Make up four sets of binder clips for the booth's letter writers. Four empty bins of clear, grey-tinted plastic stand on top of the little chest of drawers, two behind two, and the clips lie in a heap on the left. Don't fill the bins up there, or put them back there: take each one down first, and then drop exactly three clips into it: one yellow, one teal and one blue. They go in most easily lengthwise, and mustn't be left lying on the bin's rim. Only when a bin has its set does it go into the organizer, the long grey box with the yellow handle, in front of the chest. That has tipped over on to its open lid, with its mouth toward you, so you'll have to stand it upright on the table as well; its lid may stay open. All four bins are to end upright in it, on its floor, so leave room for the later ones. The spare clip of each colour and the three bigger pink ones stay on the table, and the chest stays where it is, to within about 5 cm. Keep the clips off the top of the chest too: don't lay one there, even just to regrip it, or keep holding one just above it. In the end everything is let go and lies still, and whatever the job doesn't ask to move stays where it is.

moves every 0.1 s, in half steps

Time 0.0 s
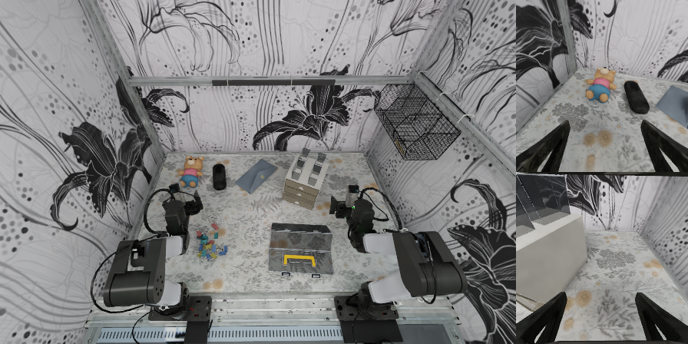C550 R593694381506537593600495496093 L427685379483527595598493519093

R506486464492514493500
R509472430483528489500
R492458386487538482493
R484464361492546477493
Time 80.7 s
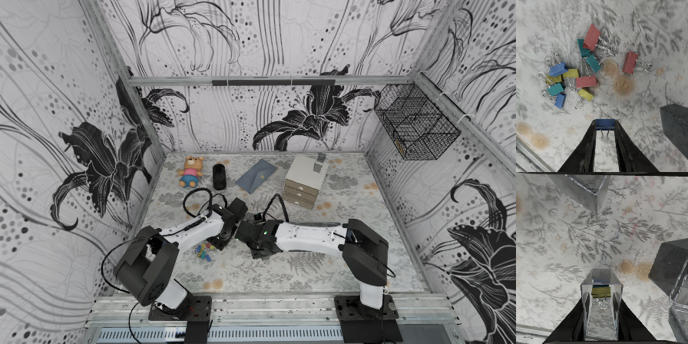C550 R507704331494596529597498525033 L467707340482597518559495581024

R527292497512512507500 L566468537505644496500
R530292496512516511500 L574470539502648492500
R570336502511518513500 L580466542504652489500
R605378508510518515500 L585462545508654486500
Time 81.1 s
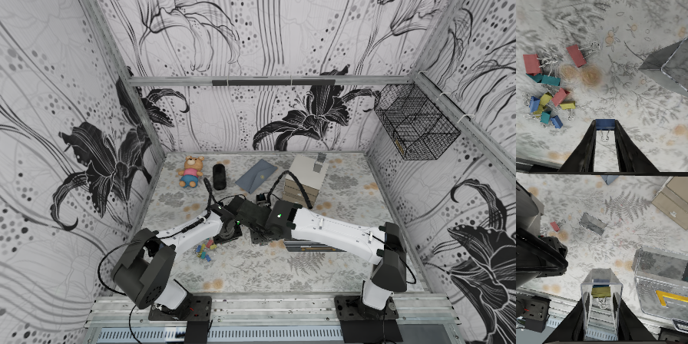C550 R508674333486592536598507520033 L474705343497598521597498524024

R643428518509518512500 L579458546509654484500
R655458529512518516500 L576460544509654484500
R652486534514514517500 L568464538508654486500
R637500537516510520500 L562466532508654486500
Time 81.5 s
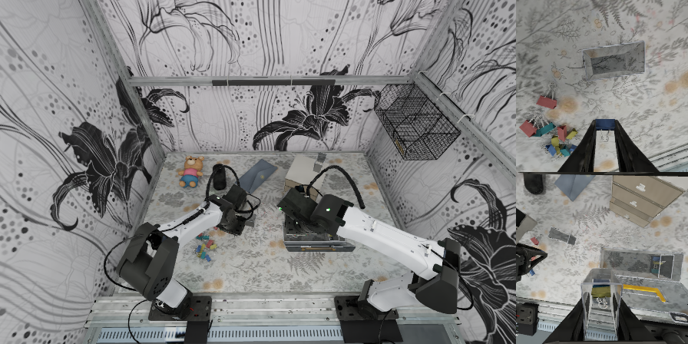C550 R537670339488590541599510506033 L482702349515598516588494454024

R616522542521504521500 L555466528507652488500
R603542546523500520500 L552466526504650489500
R587566541522498514500 L553468532506650490500
R573574541520496509500 L552468534506650490500
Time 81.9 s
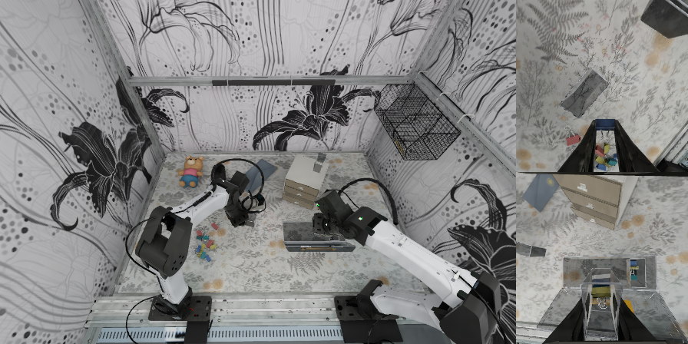C550 R560683344490588546599513497033 L488700356522598503536494407024

R538566530512492502500 L552476543510636490500
R512554523508492498500 L552482547513622489500
R491522516507490499500 L535502528510584490500
R491506509503492502500 L522520510506552490500
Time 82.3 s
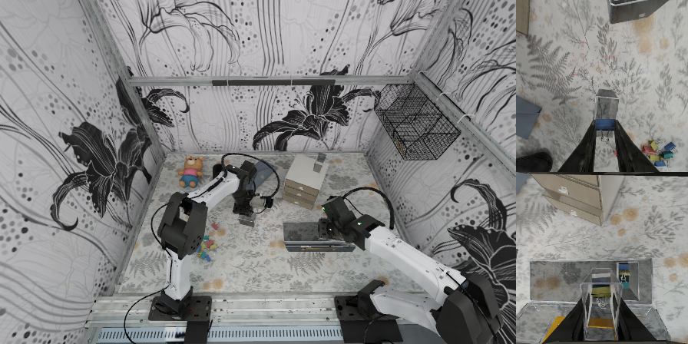C550 R566694345493589546600509497033 L494700364521598496483500402024

R492494507505494503500 L513514493500528491500
R491490504504496505500 L513506493499514490500
R489490503504496505500 L515500497499508490500
R489490503504496505500 L515498497499504490500
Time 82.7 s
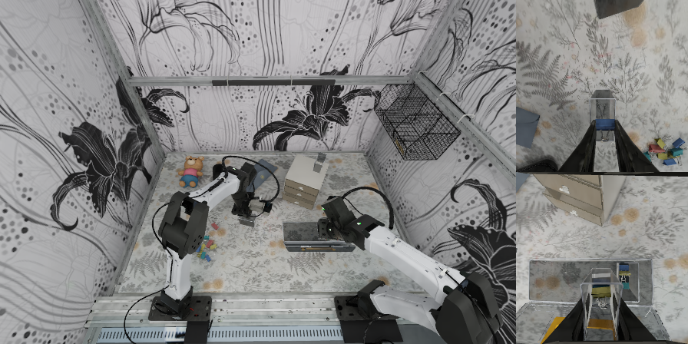C550 R566694345493589546600509498033 L493702363520598495475500403024

R491490504504496505500 L517498498499502490500
R491490504504498505500 L516496500499500490500
R491492504504498505500 L516496500499500490500
R492492502504498505500 L516496500499500490500
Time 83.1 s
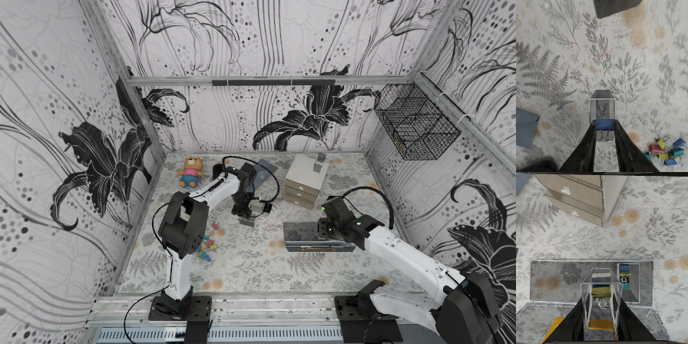C550 R565693346492588546600509499033 L493702363521598495474500403024

R495492502 L516496500499500490500
R497494501 L513496498498500492500
R498496499 L510496499
L505498498
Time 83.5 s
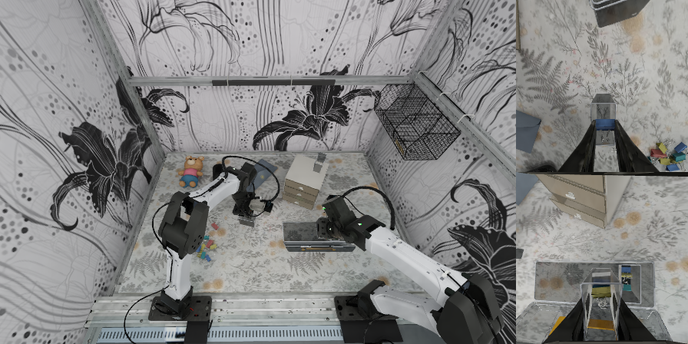C550 R565692346491587548599511499033 L495701363524597494474500403024

hold
hold
hold
hold
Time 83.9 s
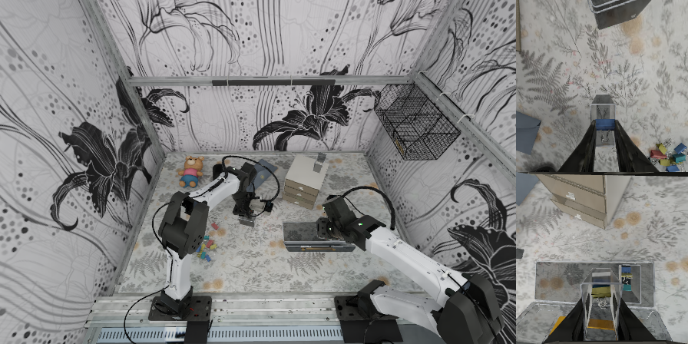C550 R565692346490587548599511499033 L495701363525597493474500403024

R498522503493498496500 L499498502499500502514
R498540508488498493500 L500498500499500502513
R497560510483498490500 L476472485507500499508
R497568510481498489500 L456444469513502498500
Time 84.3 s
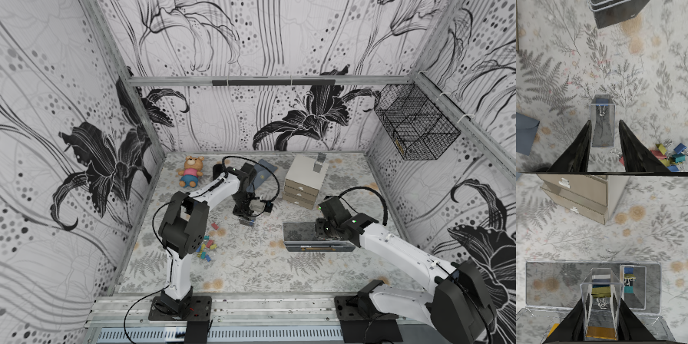C550 R564698347493590543600508500033 L494701361525597493474499404036

R498566508483498490500 L412452435517502498500
R498564508483500490500 L383464419523504497500
R502556505485500490500 L362492398519506499500
R503550504487500490500 L362512394515508502500
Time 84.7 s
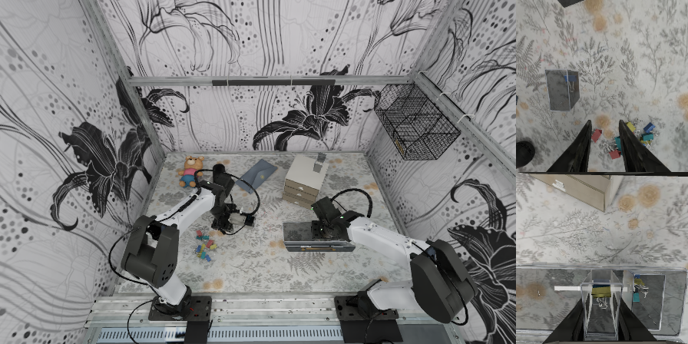C550 R563707348497594535600503500033 L475698345526597498475504403036

R503538502490500494500 L367520401517510503500
R504532500491500495500 L372524406519512504500
R505524498491500495500 L393536438520514504500
R507518495494500494500 L413550463520516504500
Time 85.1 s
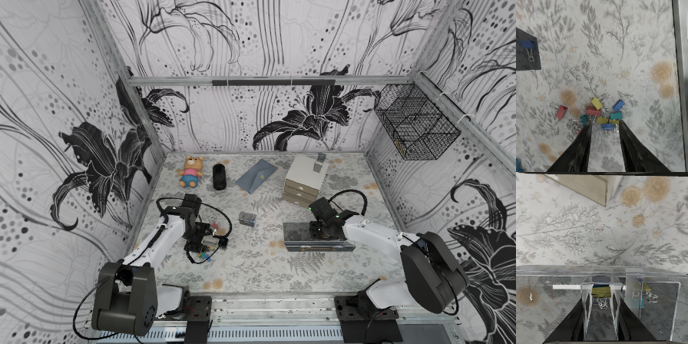C550 R563710348498595533600502500033 L457701331526597503476510403036

R507514495494500494500 L449560485510516506500
R507512495496502495500 L474562497504514505500
R507512495494502494500 L492538502501512503500
R507512495496502495500 L495520497501508503500
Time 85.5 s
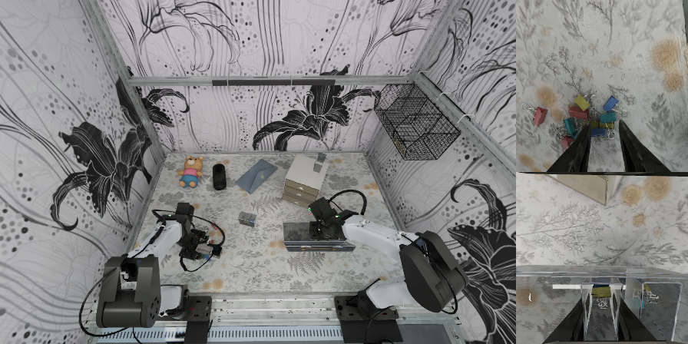C550 R563711348498595532600502500033 L451711328525597502472509405036

R513512489490502492512 L495504497503504504500
R517508482489502491512 L496502495
R519454490493502492508 L496502495
R519402504500504491500 L494502494
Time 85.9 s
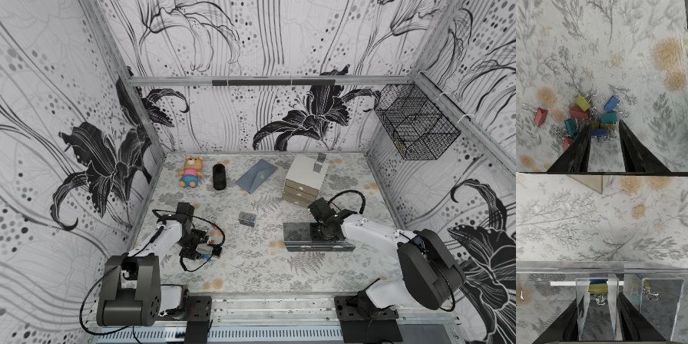C550 R564710346501596528600499500044 L451711328525597502471510405036

R517362551517514491500 L494502494
R520346587532522488500 L494502494
R528364607536532485506 L494502494
R532382616535540483506 L495500497
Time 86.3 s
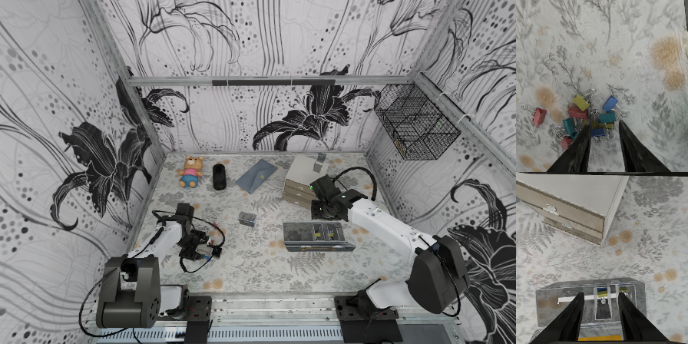C550 R564686362505589545600499491048 L451711328525597502471510405036

R532396619533546482508
R533398621534548480505
R531396618535546483508
R528394614532546483506
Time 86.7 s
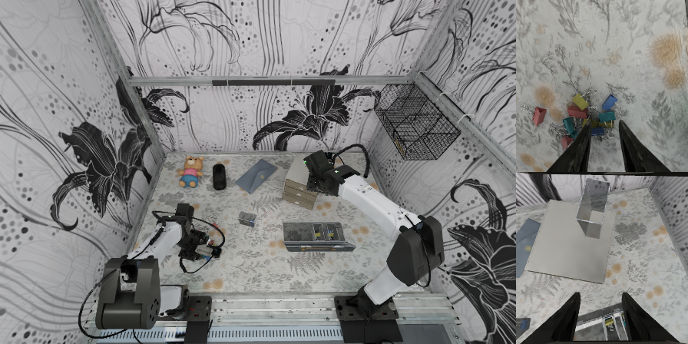C550 R564670384521579558596496471058 L450711328524597502470510405036

R520404621531540490500
R512414626528534495500
R516468598516524500500
R520516566506514501500
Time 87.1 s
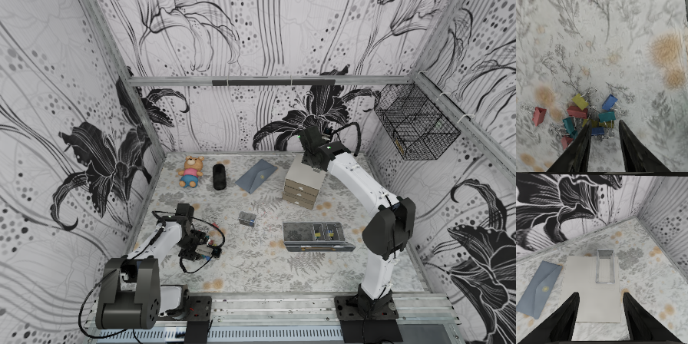C550 R563658403528570565591502459059 L450711328524597502470510405036

R523532524497508498500
R515520510
R504508505
R503506504
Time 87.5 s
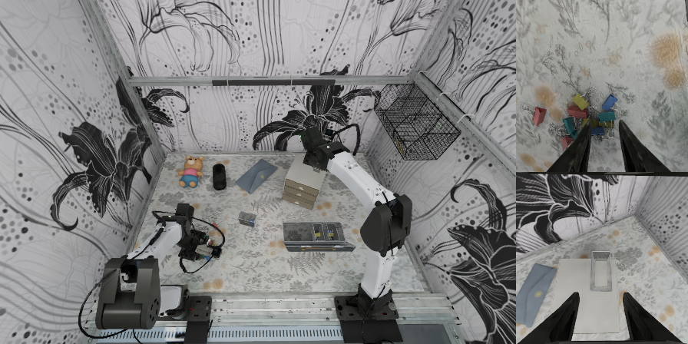C550 R566662405531571563590500456059 L450711328524597503470510405036

R503504504
R503504504
R503502504
R503502504
R503502502
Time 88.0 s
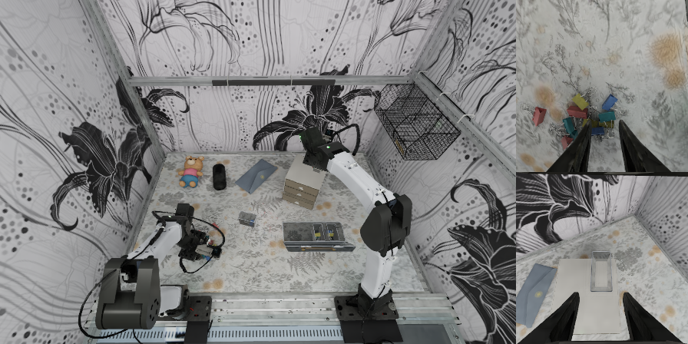C550 R566662405531571563590500456059 L450711328524597503470510405036

R503504502
R503502502
hold
hold
